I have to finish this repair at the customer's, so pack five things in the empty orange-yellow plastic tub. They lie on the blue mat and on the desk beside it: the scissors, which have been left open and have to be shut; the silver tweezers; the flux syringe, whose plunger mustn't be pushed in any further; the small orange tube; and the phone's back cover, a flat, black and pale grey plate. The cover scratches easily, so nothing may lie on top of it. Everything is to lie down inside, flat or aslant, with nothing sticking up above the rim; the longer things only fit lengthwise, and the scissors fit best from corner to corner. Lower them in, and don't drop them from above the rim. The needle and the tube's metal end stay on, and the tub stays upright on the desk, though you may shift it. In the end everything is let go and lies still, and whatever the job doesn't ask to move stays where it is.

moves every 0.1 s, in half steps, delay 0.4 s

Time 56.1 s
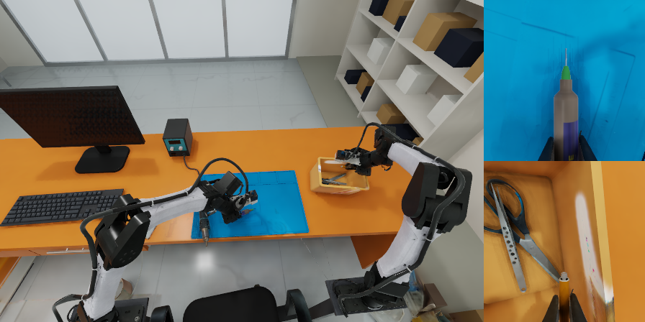C549 R608683394472587541522464591008 L494696347539591515535501406018

R476532499 L494502499
R478526499 L496502500
R480520500 L496502500
R480520500 L496502501
R480522500
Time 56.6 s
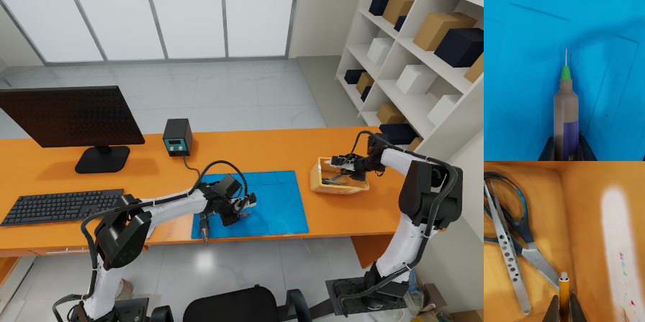C549 R606690394472587540522465591008 L492698345537592514535500406018

R480518500
R480514500
R480510502
R482508502
R482506500
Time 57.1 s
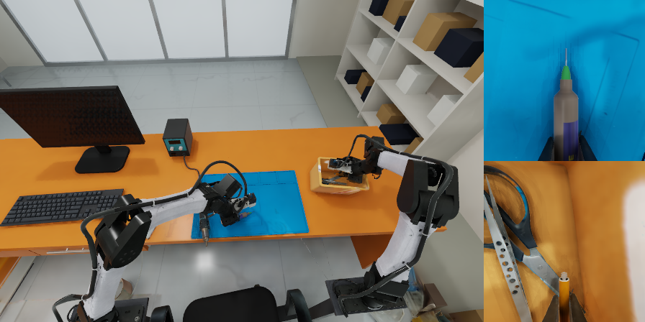C549 R606694394472587540523465591008 L492699345537592513535499406018

R484504500
R484504500
R484504500
R486502500
R492502499
